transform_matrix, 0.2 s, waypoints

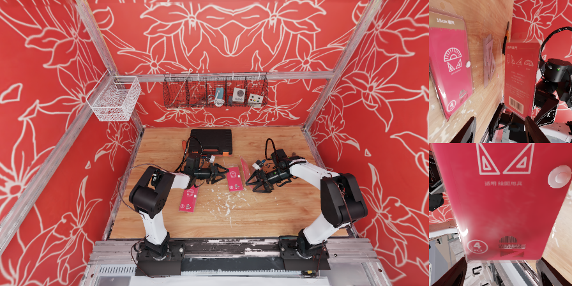R 240 -106 123, -15 84 -52, -3 -53 -85, 80. L 319 19 108, 14 -94 -30, 6 -29 95, 55. Camera -131 61 897, 64 1 -77, -1 -100 -2
right matrix: 0.988 -0.027 -0.154 0.240 0.117 -0.526 0.842 -0.106 -0.104 -0.850 -0.516 0.123; gripper: 0.080
left matrix: 0.988 0.061 0.139 0.319 0.151 -0.293 -0.944 0.019 -0.016 0.954 -0.299 0.108; gripper: 0.055

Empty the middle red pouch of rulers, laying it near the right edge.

right matrix: 0.988 -0.020 -0.152 0.237 0.115 -0.554 0.824 -0.119 -0.100 -0.832 -0.546 0.124; gripper: 0.074
left matrix: 0.988 0.062 0.138 0.319 0.150 -0.293 -0.944 0.019 -0.018 0.954 -0.299 0.108
